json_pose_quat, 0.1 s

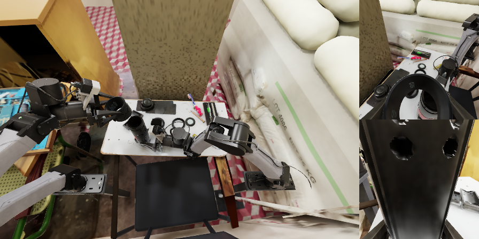R 201 148 45, 19 98 -5, 98 -19 0, 64. L 226 215 270, 33 -89 -31, -92 -38 8, 73. Camera -88 -1 727, 49 -2 -87, -2 -100 2
{"right": {"position": [0.201, 0.148, 0.045], "rotation": [0.439, -0.559, -0.460, -0.533], "gripper": 0.064}, "left": {"position": [0.226, 0.215, 0.270], "rotation": [0.355, 0.684, -0.431, 0.468], "gripper": 0.073}}

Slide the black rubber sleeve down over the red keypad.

{"right": {"gripper": 0.060}, "left": {"position": [0.211, 0.187, 0.289], "rotation": [0.384, 0.615, -0.490, 0.484], "gripper": 0.071}}
